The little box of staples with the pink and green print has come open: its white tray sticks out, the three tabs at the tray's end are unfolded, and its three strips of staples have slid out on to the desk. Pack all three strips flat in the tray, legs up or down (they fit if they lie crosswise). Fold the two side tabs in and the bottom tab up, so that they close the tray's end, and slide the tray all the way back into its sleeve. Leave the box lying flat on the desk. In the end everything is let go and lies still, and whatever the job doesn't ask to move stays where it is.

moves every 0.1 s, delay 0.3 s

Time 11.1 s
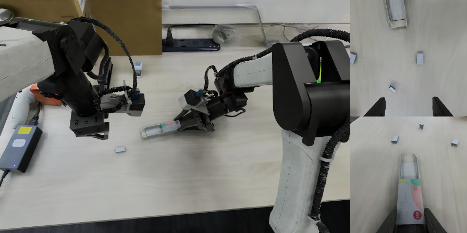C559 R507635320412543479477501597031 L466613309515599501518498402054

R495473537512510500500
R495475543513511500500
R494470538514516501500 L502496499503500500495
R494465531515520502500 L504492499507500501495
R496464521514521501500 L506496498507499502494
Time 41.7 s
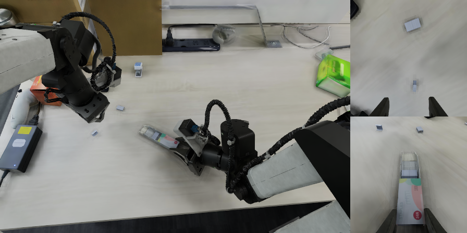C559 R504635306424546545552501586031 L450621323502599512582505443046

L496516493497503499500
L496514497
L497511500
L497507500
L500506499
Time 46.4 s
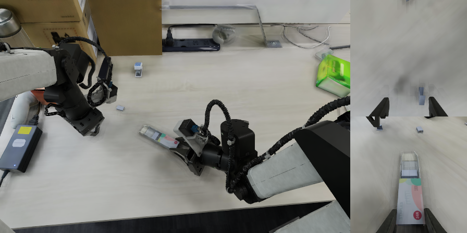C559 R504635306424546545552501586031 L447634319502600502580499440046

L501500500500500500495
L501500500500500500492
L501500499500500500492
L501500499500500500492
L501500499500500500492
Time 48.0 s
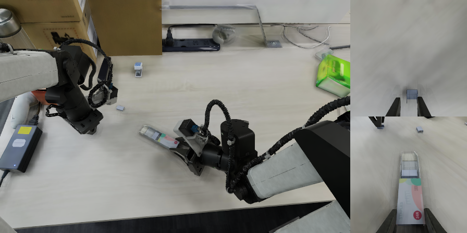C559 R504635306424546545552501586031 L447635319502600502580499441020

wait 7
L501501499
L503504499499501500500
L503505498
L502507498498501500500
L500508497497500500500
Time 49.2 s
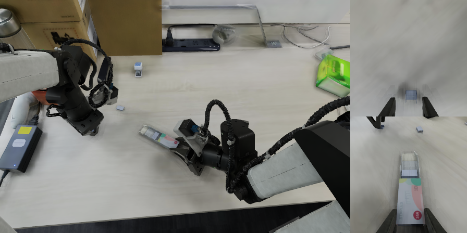C559 R504635306424546545552501586031 L448635319502600502580499440031

L499508497
L499508497
L499507498
L499506498
L499505498
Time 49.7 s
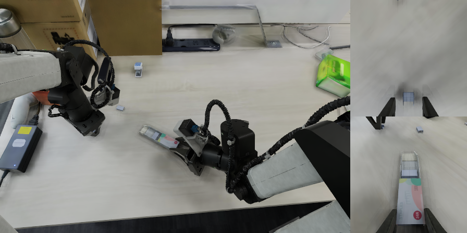C559 R504635306424546545552501586031 L448635319502600501580499440031

L499503499
L499503499
L499503499
L499503499
L499503499
L499503499
L499502499
hold
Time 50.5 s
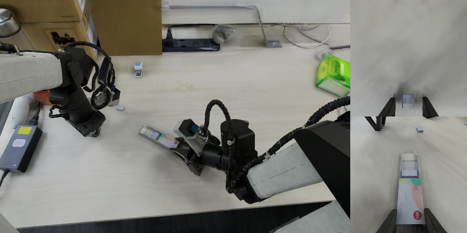C559 R504635306424546545552501586031 L448636318502600500580498440031

hold
L499501500500500500495
L499502499500500500495
L500501499500500500492
L500502499499500500492
L500502499499500500492
L499501500500500500492
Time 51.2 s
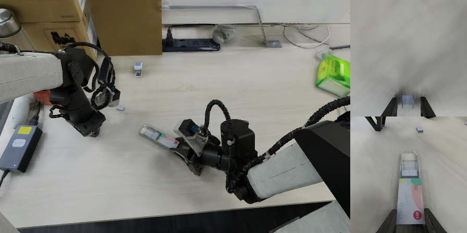C559 R504635306424546545552501586031 L448637318502600500580498440025

L500501499499500500492
L500501499499500500493
L500501499499500500495
L500501499499500500495
L500501499499500500495
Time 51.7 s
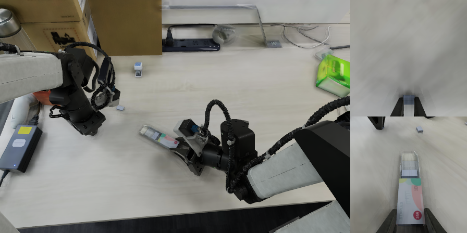C559 R504635306424546545552501586031 L448637318502600500580498440011

L500501499499500500495
L504488502502499499506
L507476504504498499500
L511463507506497499500
L514451510508497499500
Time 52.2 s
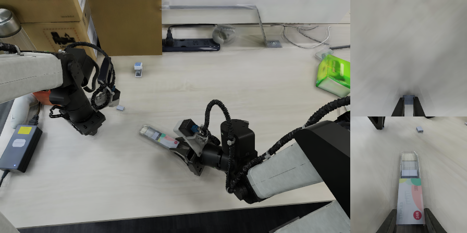C559 R504635306424546545552501586031 L448637318502600500580498440011

L523448508509496498500
L532450504508496498500
L534458499505496498500
L538468498503495498500
L539474498502493498500
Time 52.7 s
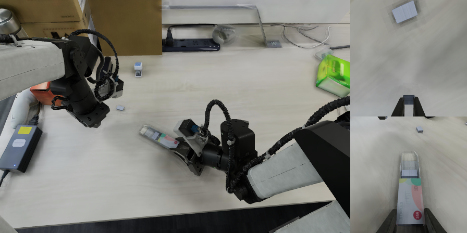C559 R504635306424546545552501586031 L455627321503600505582501442011

L536478498502493498500
L538485499501493498500
L539492500500492499500
L537496500499492499500
L538500501500492499500
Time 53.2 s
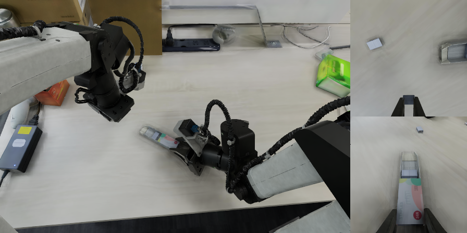C559 R504635306424546545552501586031 L472620321504600507584500445011

L534499503501492499500
L530498505502493499500
L520503505502494499500
L511506504502495500500
L506509504502495500500
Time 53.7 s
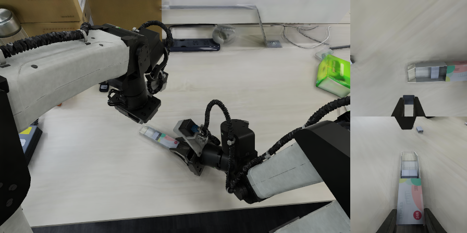C559 R504635306424546545552501586031 L486623321504600505586499450011

L506509505503497499500
L505508505503498499500
L503507503503499500500
L502507502
L501507501502500500500
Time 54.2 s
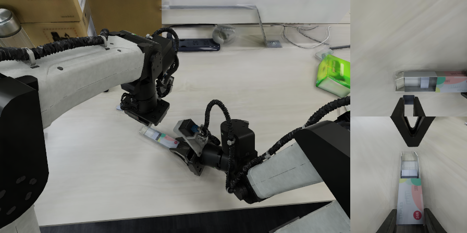C559 R504635306424546545552501586031 L488626320503600503589498454011

L501506501
L501505503
L501505503
L502503505
L502502505
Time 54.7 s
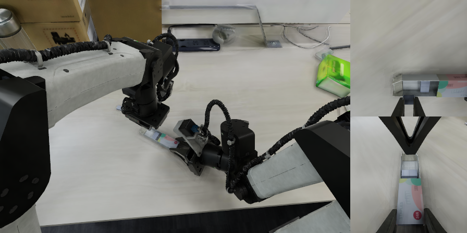C559 R504635306424546545552501586031 L488629319503600503589498454011

L502501505
L502500504
L502500504
L502500504
L501500504
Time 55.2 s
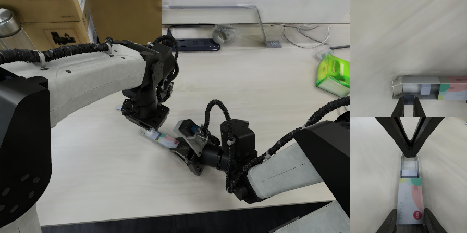C559 R504635306424546545552501586031 L488630319503600503589498454011

L502500504
L502500504
L501500504
L502500504
L502500504
L502500504
L501500504
L502500504
L501500503
L501499503
L501499502
L501499502
L501499502
L501499502
L501499502
L501499502
L500499502
L500499502
L499498502
L499498502
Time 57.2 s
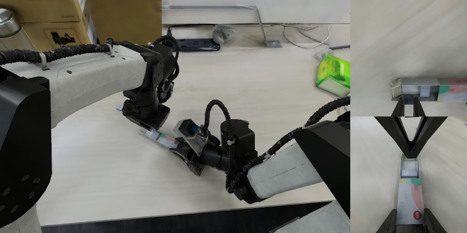C559 R504635306424546545552501586031 L488630319504600504589498454011

L499498501
L499498501
L500501500500499501500
L501504498499499501500
L501505498
L501507498498499501500
L499509498
L498508499498500501500
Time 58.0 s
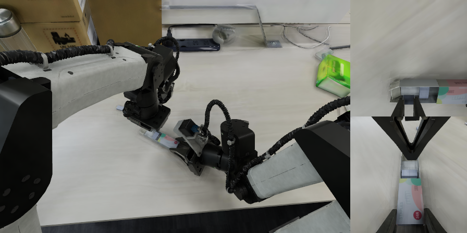C559 R504635306424546545552501586031 L489631319504600503589498455011

L498509499498500502500
L498509499497500502500
L498507500
L499503501
hold
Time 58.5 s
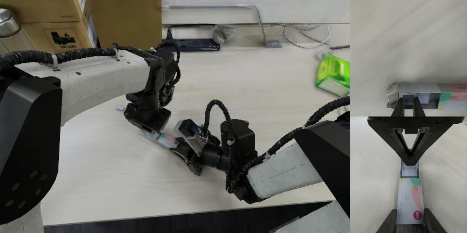C559 R504635306424546545552501586031 L489634318502600501589498455011

L500498502
L500498502
L500498502
L500498502
L500498502
L500498502
L500498502
L500498502
L499498501
hold
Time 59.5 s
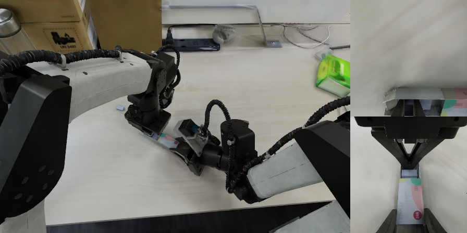C559 R504635306424546545552501586031 L489636318502600500589498455011

L498499499
L499499499
L499499498
L499499498
L498500498
L498500498
L498500498
L498499498
L498500498
L498500498
L498500498
L498500498
L498500498
L501500496499501500500
L504500495499502500500
L506500493499503500500
L508500492499504501500
L509500491499504501500
L508500491499504501500
L505500493
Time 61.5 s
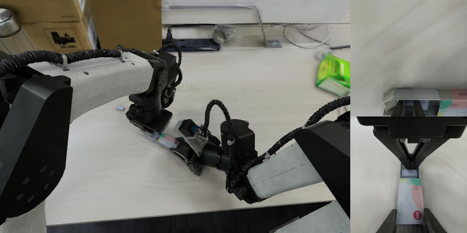C559 R504635306424546545552501586031 L490635318502600500589498454011

L502500495
L500500496
L499500496
L499500496499501500514
L499500496499501500506
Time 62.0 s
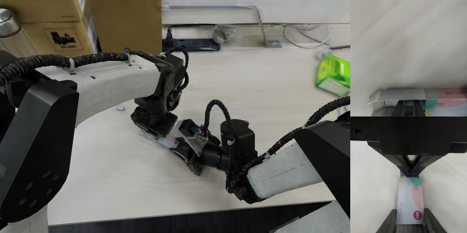C559 R504635306424546545552501586031 L493635317502600500587498451011

L499500496
L499500496
L499500496
L499500497
L499500497
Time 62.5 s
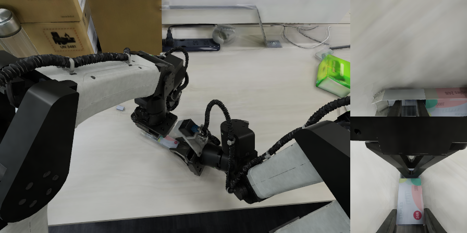C559 R504635306424546545552501586031 L493635317502600500587498451017

L501485499503501499500
L502471502507501496500
L503466503508501495500
L503462504509501495500
L499466505508505496513
L495471507506509498513
L493472510505513499507
L492469513506515499500
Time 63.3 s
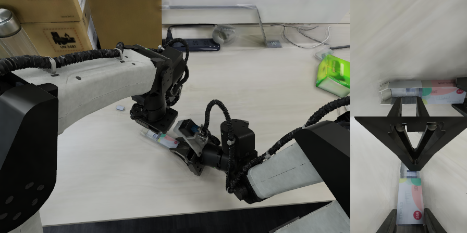C559 R504635306424546545552501586031 L494628318505600506587498451022

L485473517505519500500
L478480517503523502500
L473486518501527503500
L472493517500529504500
L472495517499530504500
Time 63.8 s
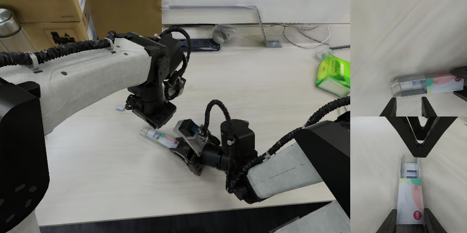C559 R504635306424546545552501586031 L492623322506600507577500436029

L473497516499531504500
L473495517500531504500
L473493518501531504500
L472494518501531504500
L471496518500531504500
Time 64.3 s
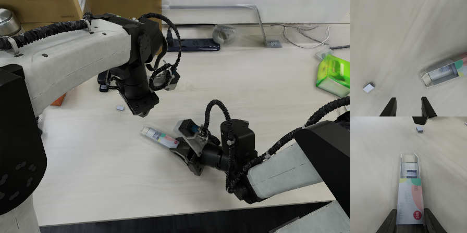C559 R504635306424546545552501586031 L483620329505600506552503415029

L471499517500531504500
L471500517500531504500
L472503518500531504500
L473506519501531504500
L477514514500531504500
